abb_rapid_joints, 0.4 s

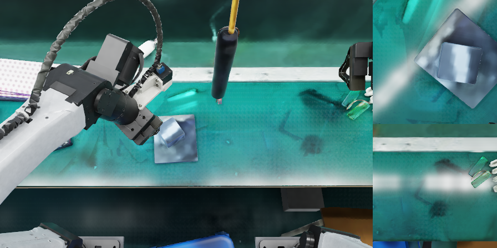R joints -13 76 98 -85 -6 -12, 270 -292 307, 45 0 -89, 1 -100 0, 93. L joints -25 82 61 -50 6 20, 275 99 122, 25 -23 -94, -72 -69 -2, 79. Camera 3 -2 720, 40 1 -92, 0 -100 -1
T_ROB_R: MoveAbsJ [-12.8,76.5,97.9,-84.9,-6.0,-12.0], vmax, fine, tool0;
T_ROB_R: g_MoveTo 93.2;
T_ROB_L: MoveAbsJ [-25.5,82.2,61.1,-49.9,5.8,19.7], vmax, fine, tool0;
T_ROB_L: g_MoveTo 79.3;

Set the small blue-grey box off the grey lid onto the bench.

T_ROB_L: MoveAbsJ [-28.6,86.5,60.1,-45.7,7.2,22.4], vmax, fine, tool0;
T_ROB_L: g_MoveTo 78.6;
